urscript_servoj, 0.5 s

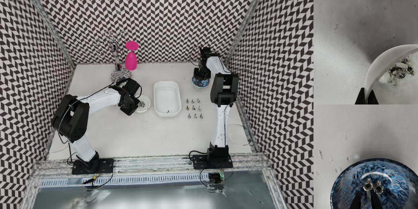R joints -2 136 118 -57 0 6, 522 -320 62, 26 -1 -97, -12 -99 -2, 16. L joints -34 98 64 -39 2 -83, 298 102 68, 20 -19 -96, 73 -63 27, 6. Camera -184 -2 891, 53 -3 -85, -4 -100 1
servoj([-0.0286, 2.3684, 2.0576, -0.9888, 0.0057, 0.0963]) # right
rq_move(210) # right
servoj([-0.5957, 1.7114, 1.1084, -0.6772, 0.0291, -1.4489]) # left
rq_move(239) # left

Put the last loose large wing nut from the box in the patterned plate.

servoj([0.0028, 2.2853, 2.0786, -1.1393, 0.0117, 0.1188]) # right
rq_move(212) # right
rq_move(255) # left
